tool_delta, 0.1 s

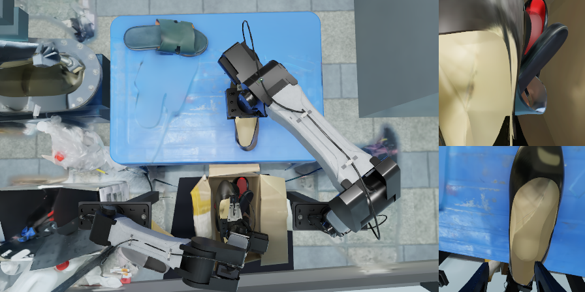R 45 746 135, -16 99 -2, 98 16 8, 51. L 40 1133 -224, -1 99 10, 100 1 4, 4. Camera 858, -1 100 5, 100 1 0

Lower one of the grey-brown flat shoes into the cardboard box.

R501499502500500500499 L504493511503500499496
